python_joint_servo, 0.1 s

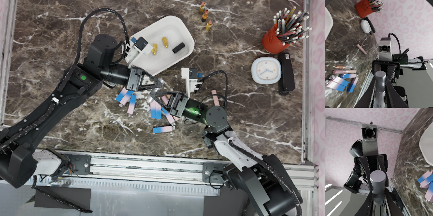R joints 32 83 19 71 -40 82, 243 -23 213, 29 95 10, 22 3 -97, 20. L joints -31 94 66 -12 62 -37, 275 -26 221, -13 -95 -29, -31 -24 92, 20. Camera 130 -51 998, 10 0 -100, 6 -100 0
right.servo_j([0.556, 1.445, 0.339, 1.243, -0.699, 1.436])
right.gripper.move(0.020)
left.servo_j([-0.534, 1.639, 1.154, -0.202, 1.077, -0.652])
left.gripper.move(0.020)

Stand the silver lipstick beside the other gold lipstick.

right.servo_j([0.566, 1.450, 0.331, 1.247, -0.768, 1.432])
right.gripper.move(0.000)
left.servo_j([-0.529, 1.637, 1.161, -0.168, 1.039, -0.658])
left.gripper.move(0.000)
